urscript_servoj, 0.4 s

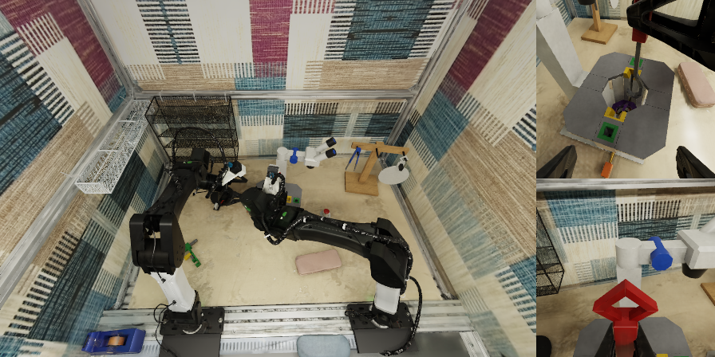R joints 61 108 88 -9 70 30, 369 27 281, 96 -21 -18, -22 -98 -3, 14. L joints -4 104 90 -58 60 71, 375 135 229, 9 -87 -48, -99 -10 0, 80. Camera -112 56 884, 63 -1 -77, -3 -100 -1
servoj([1.0598, 1.8917, 1.5312, -0.1513, 1.2263, 0.5317]) # right
rq_move(217) # right
servoj([-0.0661, 1.8149, 1.5626, -1.0096, 1.0454, 1.2313]) # left
rq_move(37) # left

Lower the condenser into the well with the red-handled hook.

servoj([0.9970, 1.6934, 1.3943, -0.1744, 1.1741, 0.4595]) # right
rq_move(255) # right
rq_move(36) # left
